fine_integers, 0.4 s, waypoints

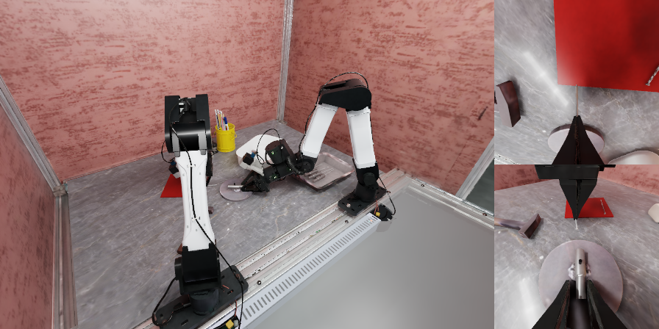R 288 4 23, 50 70 -52, 81 -58 1, 27. L 367 125 39, -4 2 -100, 88 -48 -4, 1. Camera -270 375 561, 69 -47 -55, -57 -82 0
28821,358,2278,-21338,-11067,-12127,2697,36704,12481,3920,-26731,-15853,411,124

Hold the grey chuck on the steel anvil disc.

28921,322,2473,-21095,-10951,-12218,0,35926,10352,3354,-27188,-15589,44,0
